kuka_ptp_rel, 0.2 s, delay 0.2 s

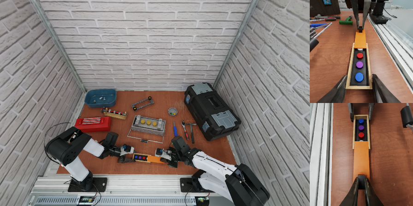R joints 36 61 15 -14 -28 -40, 131 -113 36, 9 64 -76, 99 -13 0, 14. L joints -27 99 16 27 57 50, 153 65 18, -12 -89 -44, -99 13 -1, 44. Camera -123 -59 886, 64 0 -77, 0 -100 1

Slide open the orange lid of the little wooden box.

R: PTP_REL {A1 -1.37, A2 -0.86, A3 -0.20, A4 -1.32, A5 -0.65, A6 -1.38}
R: GRIP(6.8)
L: GRIP(37.1)
